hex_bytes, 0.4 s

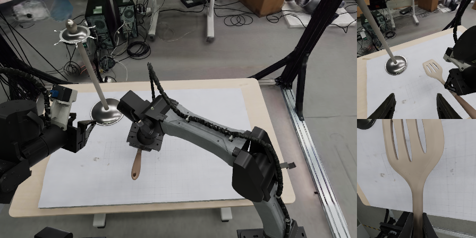R -123 669 342, -32 94 10, 93 33 -15, 13. L -247 493 328, 28 53 80, 94 3 -34, 56. Camera 810, 0 83 56, 100 0 0

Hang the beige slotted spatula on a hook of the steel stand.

8FE7E56239665D0A92FFF8DC9E78BA6FDA7C93C68E
